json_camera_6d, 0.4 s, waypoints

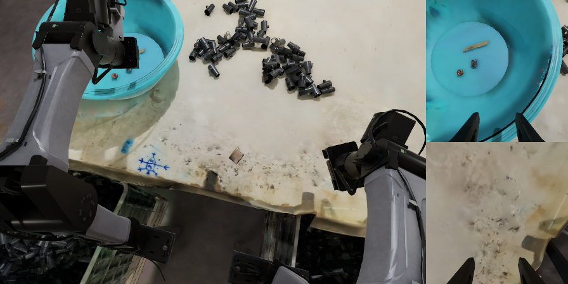R 316 66 589, 16 14 98, 23 96 -17, 50. L -223 -225 590, 0 -27 96, 100 0 0, 42. Camera 700, 0 -33 -94
{"right": {"position": [0.316, 0.066, 0.589], "rotation": [0.961, -0.248, -0.123, 0.226, 0.959, -0.171], "gripper": 0.050}, "left": {"position": [-0.223, -0.225, 0.590], "rotation": [-0.003, -0.961, -0.275, 1.000, -0.003, 0.001], "gripper": 0.042}}

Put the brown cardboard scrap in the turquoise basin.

{"right": {"position": [0.317, 0.080, 0.579], "rotation": [0.969, -0.225, -0.103, 0.209, 0.966, -0.150], "gripper": 0.051}, "left": {"position": [-0.223, -0.225, 0.590], "rotation": [-0.003, -0.961, -0.275, 1.000, -0.003, 0.001], "gripper": 0.042}}
